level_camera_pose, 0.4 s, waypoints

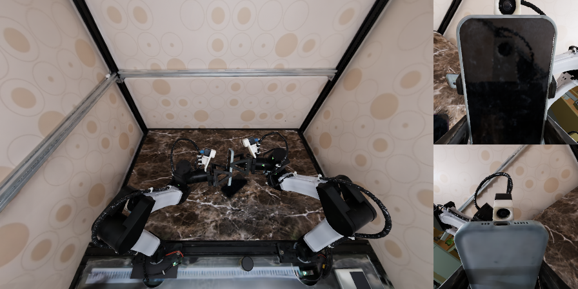R 66 542 356, -100 -9 0, -6 66 75, 74. L 49 572 328, 99 -5 14, 8 -66 -75, 75. Camera 798, 0 77 64, 100 -1 0
R517635339400491500494566575074 L512643332599495514508434425075

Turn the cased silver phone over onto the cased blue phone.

R517636339400491499493565575033 L512643332599495514508434425095
